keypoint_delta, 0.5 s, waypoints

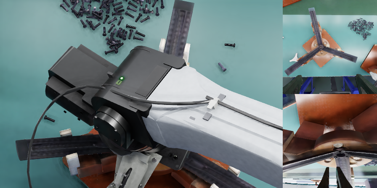R 39 726 319, 23 91 35, -88 4 47, 14. L -313 521 422, 9 88 47, 99 -2 -15, 92. Camera 836, 1 89 46, 100 -1 0

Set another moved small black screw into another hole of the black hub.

R563433592438527418436516455 L500500500
